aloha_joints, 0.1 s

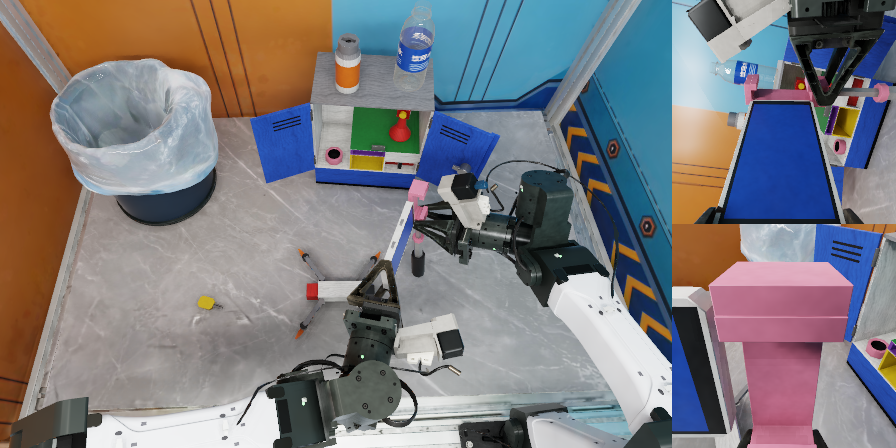R joints 4 75 52 -8 -56 -24, 331 -138 243, 41 87 -29, 90 -44 -3, 26. L joints -81 86 58 21 -62 72, 212 -64 290, 95 -32 -7, -12 -16 -98, 60. Camera 2 18 860, 47 -3 -88, -5 -100 0
[-1.407, 1.505, 1.006, 0.359, -1.079, 1.253, 0.64, 0.077, 1.305, 0.902, -0.140, -0.985, -0.426, 0.28]

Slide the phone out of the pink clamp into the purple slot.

[-1.407, 1.505, 1.006, 0.360, -1.079, 1.253, 0.61, 0.076, 1.305, 0.898, -0.140, -0.982, -0.430, 0.25]
